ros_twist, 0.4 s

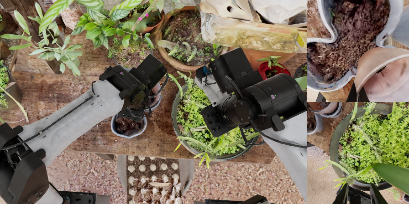R 232 -151 221, 17 9 -98, 50 -86 1, 35. L 298 53 98, 19 -2 -98, 95 -25 19, 4. Camera 51 -7 797, 35 2 -94, 5 -100 0

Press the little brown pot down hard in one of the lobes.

right_twist: {linear: {x: 0.000, y: 0.000, z: 0.000}, angular: {x: 0.00, y: 0.00, z: 0.00}}
right_gripper: {position: 0.036}
left_twist: {linear: {x: 0.001, y: 0.000, z: 0.002}, angular: {x: 0.00, y: 0.00, z: 0.00}}
left_gripper: {position: 0.000}
